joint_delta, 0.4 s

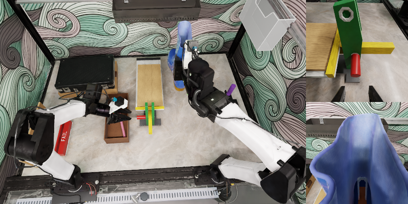R joints 33 67 60 -2 29 5, 365 -160 364, 99 6 -14, 6 -100 -1, 50. L joints -17 95 48 -19 59 61, 267 74 110, -3 -89 -45, -100 3 1, 31. Camera -124 -23 853, 52 -2 -85, -5 -100 -1

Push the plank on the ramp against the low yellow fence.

R621628607460659549461 L500500500500500500499
